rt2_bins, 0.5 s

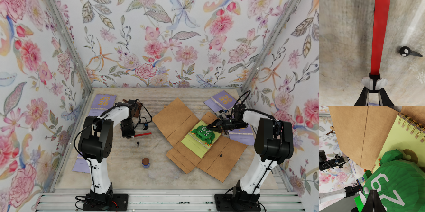R 362 -222 89, 17 83 -53, -20 -50 -84, 0. L 334 238 36, -3 8 -100, -97 -23 1, 13. Camera -136 65 878, 64 -1 -77, 0 -100 1

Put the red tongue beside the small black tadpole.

0 128 128 128 128 128 128 255 128 132 116 130 130 126 255
